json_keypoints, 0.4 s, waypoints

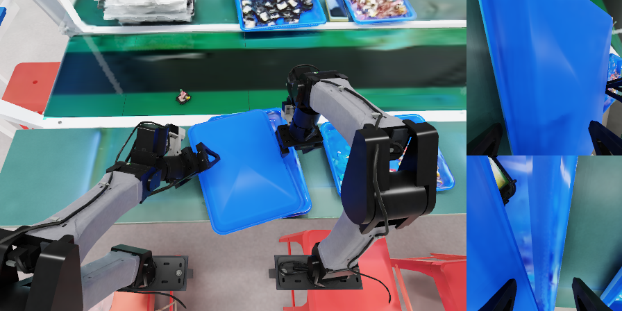R 306 -174 59, -10 -1 -100, 17 -99 0, 60. L 265 73 61, 36 -63 -69, 14 -70 70, 92. Camera -5 1 704, 42 -1 -91, -1 -100 1
{"right": {"points": [317.7, -172.0, 178.7, 299.0, -134.3, 59.4, 312.7, -213.2, 59.2]}, "left": {"points": [221.7, 148.2, 144.4, 272.8, 34.2, 100.7, 257.1, 112.3, 22.0]}}

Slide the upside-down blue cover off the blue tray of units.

{"right": {"points": [318.4, -171.7, 178.3, 301.5, -133.7, 58.8, 314.8, -212.8, 58.7]}, "left": {"points": [222.4, 148.9, 144.8, 272.9, 34.6, 101.1, 257.6, 112.7, 22.3]}}
